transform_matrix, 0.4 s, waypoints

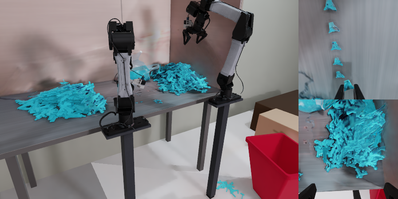R 272 -258 312, 44 -1 -90, -1 -100 0, 95. L 215 215 55, 10 -7 -99, -99 6 -11, 15. Camera -767 620 505, 80 -45 -40, -49 -87 0
right matrix: 0.897 -0.014 0.443 0.272 -0.013 -1.000 -0.005 -0.258 0.443 -0.001 -0.897 0.312; gripper: 0.095
left matrix: -0.071 -0.992 0.104 0.215 -0.995 0.063 -0.075 0.215 0.068 -0.109 -0.992 0.055; gripper: 0.015

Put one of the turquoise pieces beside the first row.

left matrix: -0.326 -0.945 0.037 0.210 -0.945 0.325 -0.021 0.231 0.008 -0.042 -0.999 0.025; gripper: 0.013
